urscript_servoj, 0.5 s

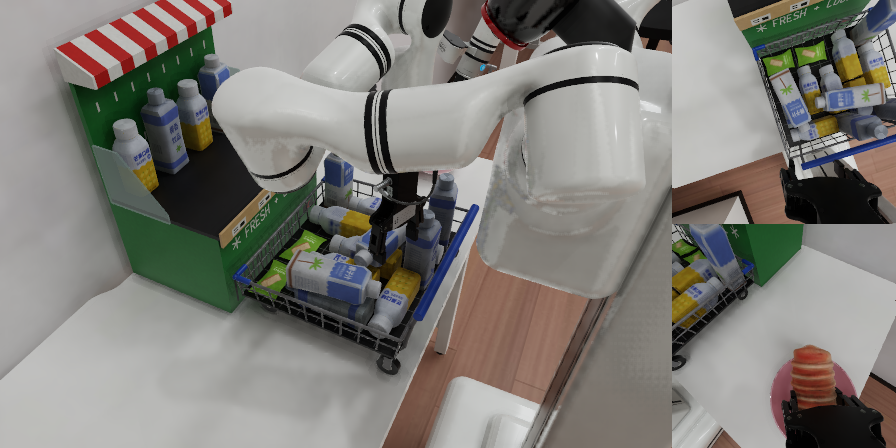R joints 2 63 -106 -63 101 62 -68, 276 -468 115, 26 22 -94, 64 -77 -1, 56. L joints -71 -90 117 123 -88 -110 -88, 176 101 263, -3 1 -100, -34 -94 0, 62. Camera 6 646 783, 33 -68 -65, -90 -44 0
servoj([0.0360, 1.0922, -1.8417, -1.1049, 1.7604, 1.0812, -1.1828]) # right
rq_move(24) # right
servoj([-1.2397, -1.5780, 2.0414, 2.1393, -1.5430, -1.9258, -1.5433]) # left
rq_move(0) # left

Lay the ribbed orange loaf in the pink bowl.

servoj([0.0635, 1.1629, -1.8659, -1.0156, 1.7403, 1.0523, -1.2408]) # right
rq_move(26) # right
